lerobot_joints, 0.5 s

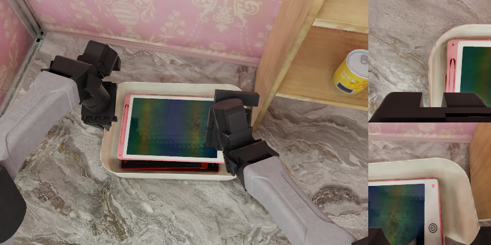R joints 31 126 93 -13 13 19, 484 -46 46, 69 15 -71, 15 -99 -7, 45. L joints -8 128 110 -60 -4 -17, 438 245 66, 21 4 -98, 16 -99 -1, 2. Camera 165 -6 775, 42 8 -91, 19 -98 1
{"right_j1.pos": 31.0, "right_j2.pos": 126.2, "right_j3.pos": 92.5, "right_j4.pos": -13.0, "right_j5.pos": 12.9, "right_j6.pos": 18.6, "right_grip.pos": 61, "left_j1.pos": -7.7, "left_j2.pos": 127.7, "left_j3.pos": 109.6, "left_j4.pos": -60.0, "left_j5.pos": -4.2, "left_j6.pos": -16.9, "left_grip.pos": 3}

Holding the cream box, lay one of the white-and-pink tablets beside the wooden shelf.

{"right_j1.pos": 35.8, "right_j2.pos": 125.1, "right_j3.pos": 83.0, "right_j4.pos": -0.1, "right_j5.pos": 18.8, "right_j6.pos": 20.3, "right_grip.pos": 61, "left_j1.pos": -7.7, "left_j2.pos": 126.7, "left_j3.pos": 107.8, "left_j4.pos": -58.1, "left_j5.pos": -4.3, "left_j6.pos": -16.7, "left_grip.pos": 0}
